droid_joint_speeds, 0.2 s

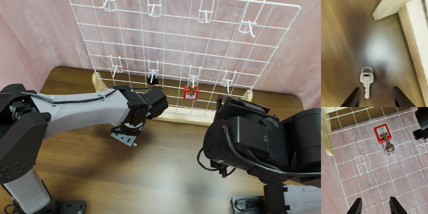R joints 79 60 72 -77 60 -96, 172 -154 318, 88 6 -47, 11 94 32, 41. L joints -52 104 67 -54 -17 -114, 237 98 47, 23 20 -95, 87 -48 11, 46. Camera -83 -1 720, 52 -1 -85, -2 -100 0

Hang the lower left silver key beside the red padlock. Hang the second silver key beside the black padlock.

[0.00, 0.00, 0.00, 0.00, 0.00, 0.01, 0.56, 0.00, 0.00, 0.00, 0.00, 0.00, 0.00, 0.49]
